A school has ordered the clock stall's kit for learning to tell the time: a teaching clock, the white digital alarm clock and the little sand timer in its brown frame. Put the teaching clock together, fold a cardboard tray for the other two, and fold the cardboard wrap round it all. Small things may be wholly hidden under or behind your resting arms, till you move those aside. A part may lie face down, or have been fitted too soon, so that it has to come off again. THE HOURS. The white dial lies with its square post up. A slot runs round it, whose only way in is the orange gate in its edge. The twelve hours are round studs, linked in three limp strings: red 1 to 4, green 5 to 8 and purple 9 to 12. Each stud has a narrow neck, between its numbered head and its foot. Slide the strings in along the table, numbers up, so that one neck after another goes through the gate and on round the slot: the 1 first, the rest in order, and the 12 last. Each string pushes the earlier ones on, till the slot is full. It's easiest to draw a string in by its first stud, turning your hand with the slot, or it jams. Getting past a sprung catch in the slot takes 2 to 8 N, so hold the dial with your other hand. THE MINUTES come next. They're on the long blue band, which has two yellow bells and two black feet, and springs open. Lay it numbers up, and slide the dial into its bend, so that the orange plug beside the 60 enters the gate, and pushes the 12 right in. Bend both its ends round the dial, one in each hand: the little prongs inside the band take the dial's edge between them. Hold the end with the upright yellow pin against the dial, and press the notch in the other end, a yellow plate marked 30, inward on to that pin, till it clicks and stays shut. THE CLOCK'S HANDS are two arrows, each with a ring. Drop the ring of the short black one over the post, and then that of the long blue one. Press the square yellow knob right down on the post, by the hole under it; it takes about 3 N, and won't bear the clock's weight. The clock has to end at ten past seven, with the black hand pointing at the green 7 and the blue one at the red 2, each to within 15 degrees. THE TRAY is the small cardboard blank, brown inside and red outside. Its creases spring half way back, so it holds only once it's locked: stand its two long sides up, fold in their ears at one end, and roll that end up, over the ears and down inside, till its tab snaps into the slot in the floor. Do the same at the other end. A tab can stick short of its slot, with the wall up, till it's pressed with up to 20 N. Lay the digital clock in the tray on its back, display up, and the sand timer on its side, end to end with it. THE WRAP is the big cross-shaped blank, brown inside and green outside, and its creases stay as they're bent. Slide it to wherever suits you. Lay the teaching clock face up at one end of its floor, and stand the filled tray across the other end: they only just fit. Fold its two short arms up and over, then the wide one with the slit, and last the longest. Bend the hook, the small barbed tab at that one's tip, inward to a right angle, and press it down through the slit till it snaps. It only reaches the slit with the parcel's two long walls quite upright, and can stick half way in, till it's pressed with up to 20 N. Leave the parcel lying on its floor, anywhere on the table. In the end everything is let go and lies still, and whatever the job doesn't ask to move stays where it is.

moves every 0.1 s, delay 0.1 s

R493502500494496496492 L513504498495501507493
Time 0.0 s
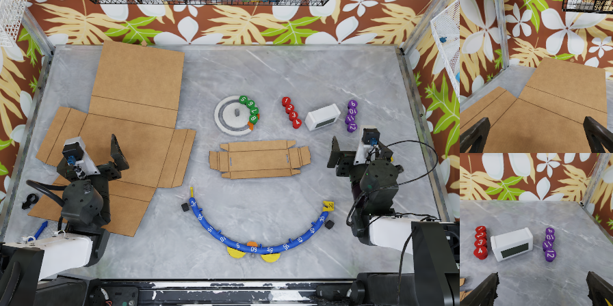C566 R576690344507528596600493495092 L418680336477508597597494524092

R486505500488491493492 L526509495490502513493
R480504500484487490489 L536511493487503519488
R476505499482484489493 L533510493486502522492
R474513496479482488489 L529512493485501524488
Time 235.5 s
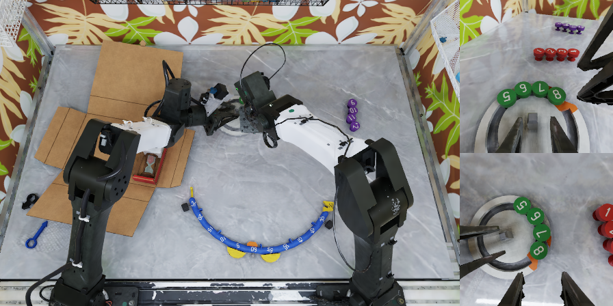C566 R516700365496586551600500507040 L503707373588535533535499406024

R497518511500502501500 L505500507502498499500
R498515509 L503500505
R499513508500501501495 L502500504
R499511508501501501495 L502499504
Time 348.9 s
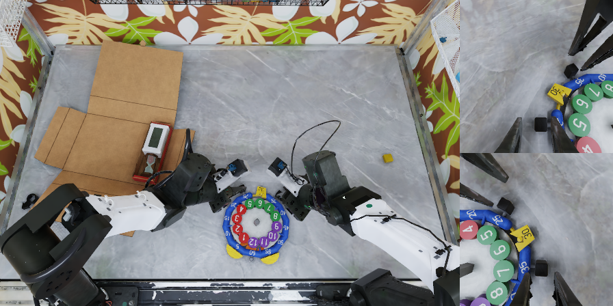C566 R531702313456582536563500578025 L505701318576555536541503409026

R505485500495504504500 L492499487491500510500
R506493505491508510500 L496504483487498516500
R505497510488512514506 L500503482486497521500
R501498511487512518506 L500504478485495523500
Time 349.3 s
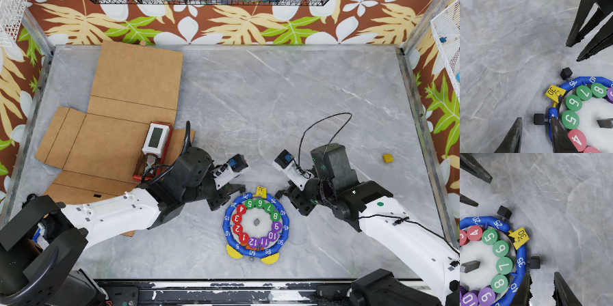C566 R534700316454582534570510571029 L508695316570564532541501409026

R497495512486512519507 L494510477483493526500
R496493514487512520500 L489514477482492528500
R495491516487512521505 L487517477482491529500
R496491516487512521500 L487521475482491530500
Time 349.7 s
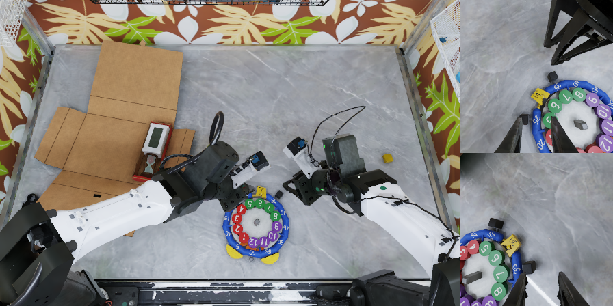C566 R535700320447580530576528559035 L511690312559576528544499410026

R496491515486512521506 L485527473482491532500
R496491515486511521500 L483528473483490532500
R496491515486511521506 L483526474484490532504
R496491515485511520500 L482525474485490532500
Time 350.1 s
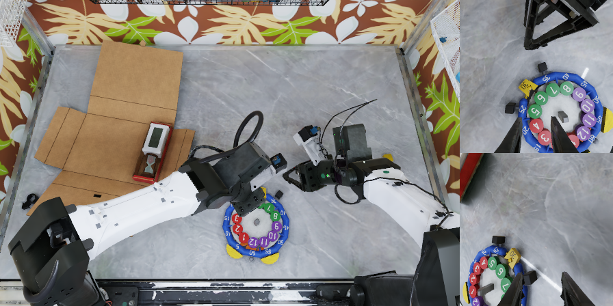C566 R536700326437573526576551540043 L514691305536591519550497414028

R496491514486510519505 L486528469488492527500
R496490512487508517500 L488530465491493521500
R496491509489507515500 L489530465493495517500
R496492504492504512500 L490524476495496513500
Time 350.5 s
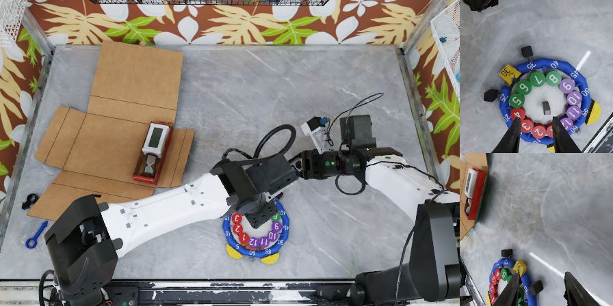C566 R537699331431568525573563527047 L516695297524596513553498415029

R497494505489505513500 L489520488496496510500
R499494509486507515500 L488515496498496509500
R499495508488506512500 L488513499498497508500
R499494506488506513500 L488513499499498508500
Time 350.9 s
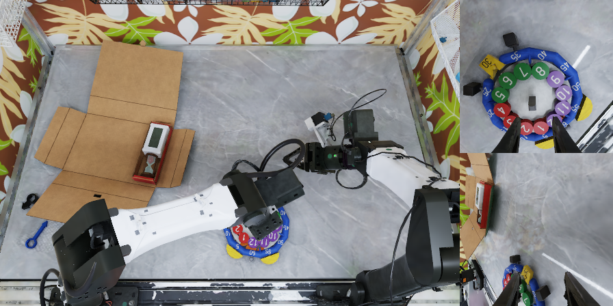C566 R537699334427564523568572515047 L516696294521597512555498416029

R498493504488505513500 L488513499498498508500
R499494506487505513500 L488514498498498508500
R499495503490503510500 L490512498499499507500
R499495502490503510500 L493507499499499504500
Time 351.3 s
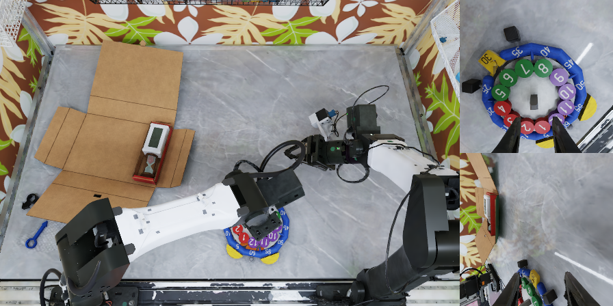C566 R537698337423560521562578505047 L514699293516598511556500417029

R499495502489503510500 L496503499
R500495504488504511500 L498501499
R500495504489504511500
R499495500492503509500
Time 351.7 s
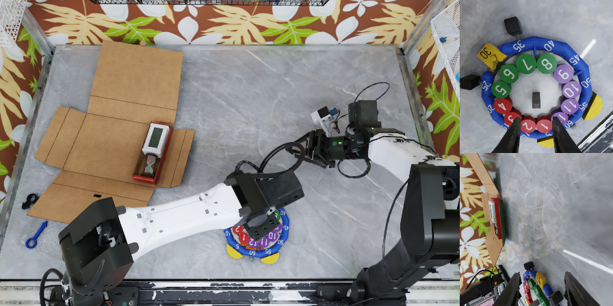C566 R538698339420556519556582494047 L514699293515598511556500417029

R498495498494501507500
R498496497496500505500
R498496497497500504500
R499497497498500504500
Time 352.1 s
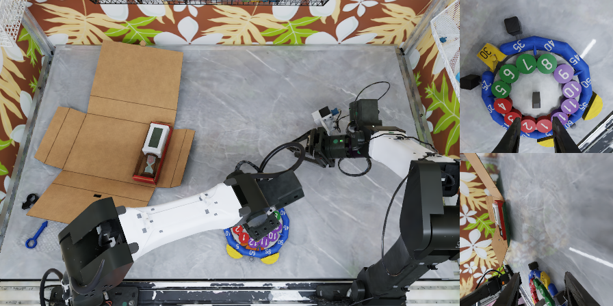C566 R538698340419555519555583492047 L514699293515598511556500417029

R499497497498500504500
R499498497498500503500
R499499497
R499500498
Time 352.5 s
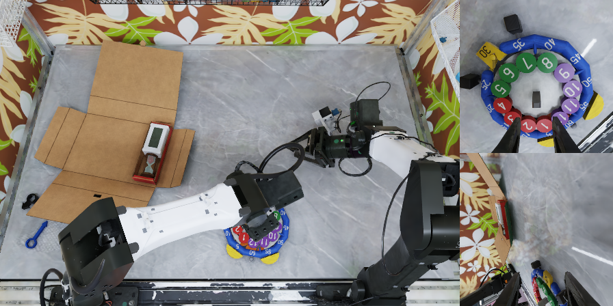C566 R537697339417553518552585491047 L513700293514598510556501417029

hold
hold
hold
L502507501
L502513501
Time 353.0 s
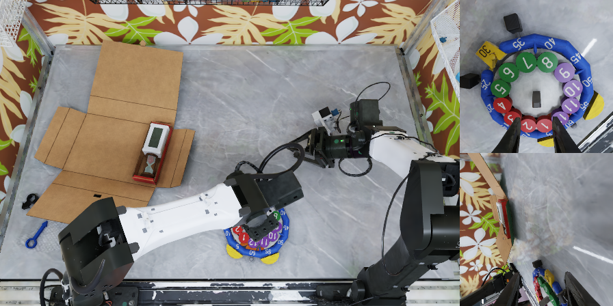C566 R537697339417553518552585490047 L513700293514598510556501417029

L503517502500499500500
L504517503
L505516503
L504513503
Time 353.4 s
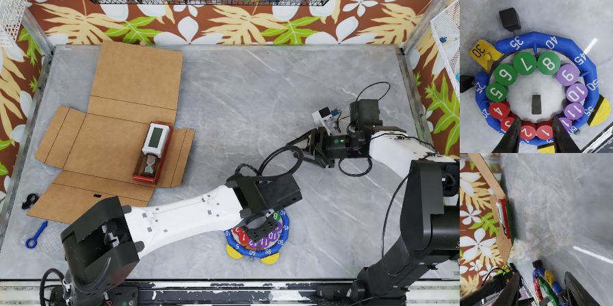C566 R537697339417553518552585490047 L513705293514599510556501417029

L504511503
L504511503
L503513502
L502512502
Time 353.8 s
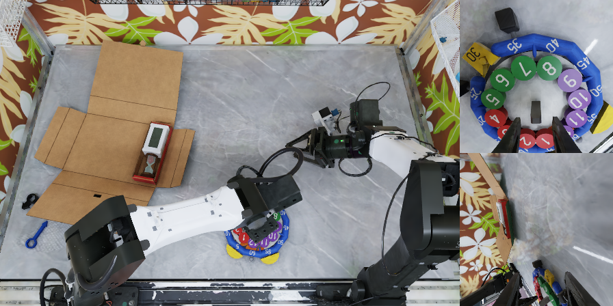C566 R537697339417553518552585490047 L514706293514598510557500417029

L502511502
L502509502
L502507502
L501507502
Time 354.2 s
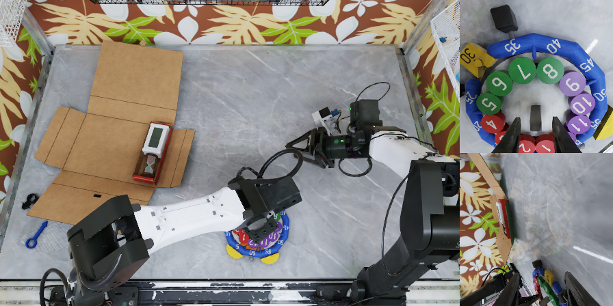C566 R537697339417553518552585490047 L514708294514598510557500418029

L501506501
L501506501
L501506501500499500495
L500505501500499500495
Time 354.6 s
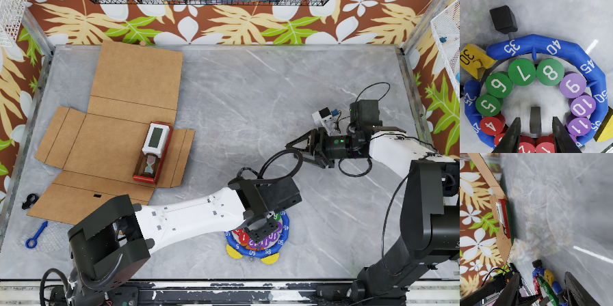C566 R537697339417553518552585490047 L514709294514598510557500418026

L500503501
hold
hold
hold
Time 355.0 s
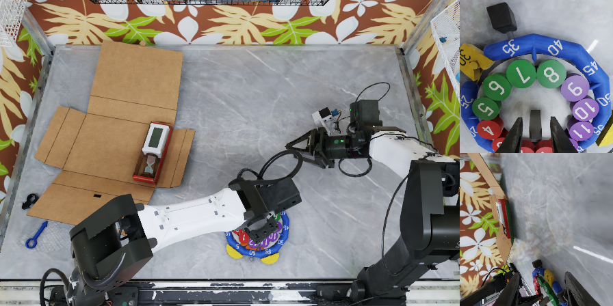C566 R537697339417553518552585490047 L515709294515598511557500418025

L500500501500500500475
L499500501500500500475
L500500500500500500490
L500500500500500500490
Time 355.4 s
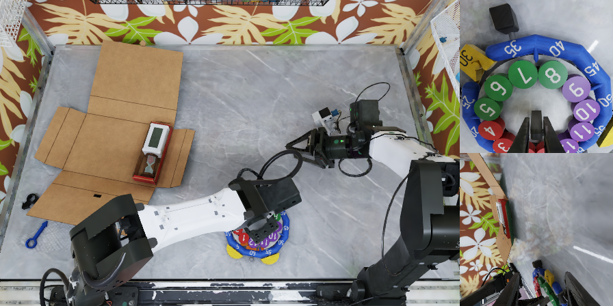C566 R537697339417553518552585490047 L515709294515598511557500418010

L500500500500500500490
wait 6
L500494500
L500488500
L500477500
L500466500
L501458500
L503452501
L490459508501495498490
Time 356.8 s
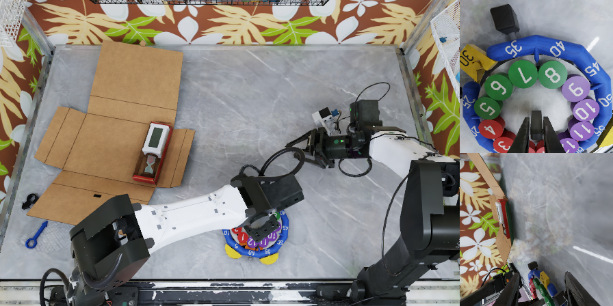C566 R537697339417553518552585490047 L514704294511599509557501418010

L475466514501489498490
L468471518500486498490
L463474519501484497490
L463476518501484497490
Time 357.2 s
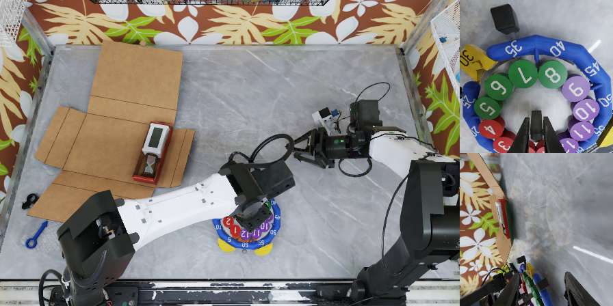C566 R537697339417553518552585490047 L505701299509599509567501426010

L467478515501485497490
L468478518502484497490
L468479519502484497490
L468480517502485497490
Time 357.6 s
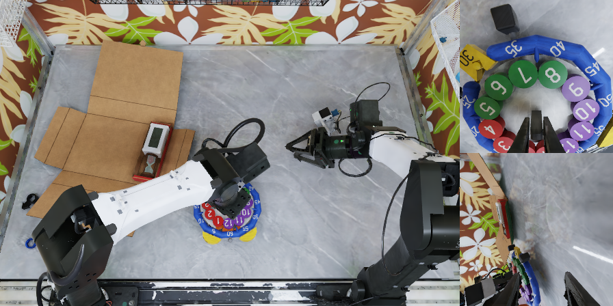C566 R537697339417553518552585490047 L494700305506599509579501439010

R488498498 L466479518502484497490
R475497497 L465479518502484497490
R469495496 L468480516503485498490
R464489498 L466481516503485498490
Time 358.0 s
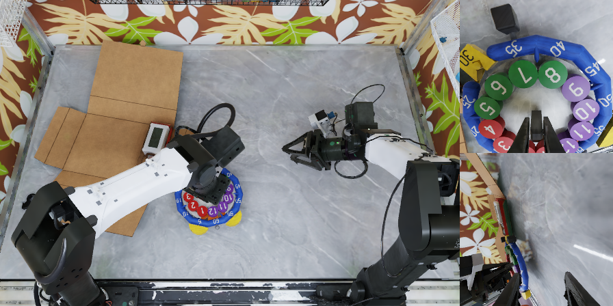C566 R532700336417554515552584487047 L482698312504599510589501454010

R465483503505502501500 L465481516503485498490
R468480506506502501500 L466481516503485499490
R467481506505503501500 L465481518503485499490
R466482505505503501500 L465482518503484499490
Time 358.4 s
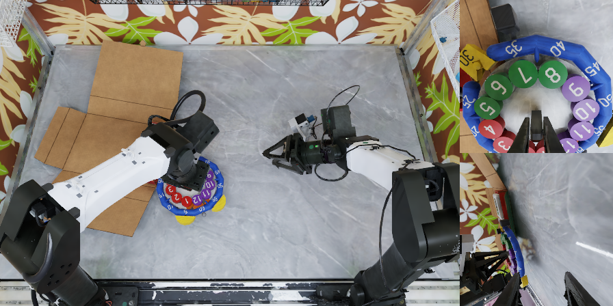C566 R520698335417554514553584488047 L471698318502599510595501470010

R468482504505503501500 L467482516503486499490
R466482504505503501500 L465482516503485499490
R465481505505504501500 L464481516504485499490
R467482505505504502500 L466481515504486500490
